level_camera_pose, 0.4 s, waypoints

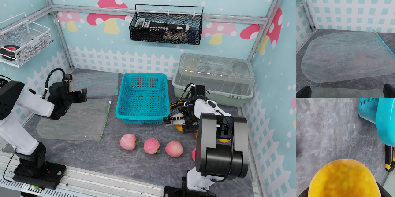R 167 654 525, -13 90 42, -11 -44 89, 70. L -378 625 724, 4 31 95, 100 1 -4, 94. Camera 744, 0 69 73, 100 0 0
R542664381487590542489456589070 L405656431504531595600501496094

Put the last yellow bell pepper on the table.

R541671384485587547485451586067
